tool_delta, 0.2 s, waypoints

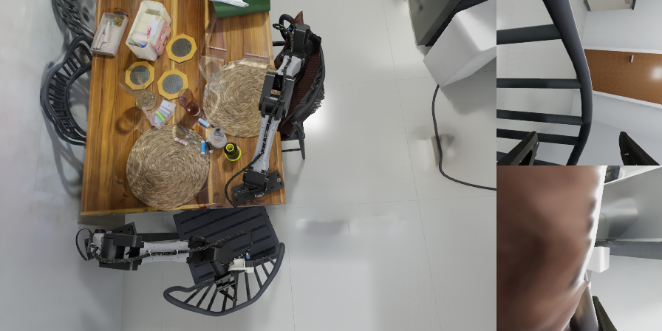R 167 1142 787, 54 54 64, 51 -82 26, 21. L -176 1120 -209, 40 37 -84, 17 -93 -33, 80. Camera 1160, -11 97 22, 99 11 0

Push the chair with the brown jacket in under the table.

R510488501502500492479 L500501503500500500499
